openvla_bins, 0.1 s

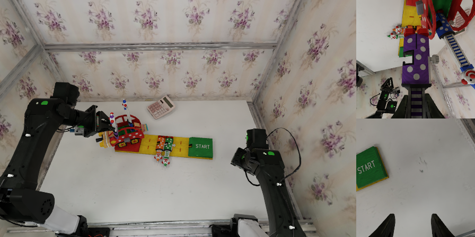R 261 182 786, 4 27 96, 87 46 -16, 50. L -256 28 727, 62 21 76, -17 -90 40, 22. Camera 878, 1 -65 -76

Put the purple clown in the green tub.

128 128 128 128 128 128 135 125 118 133 124 128 122 0
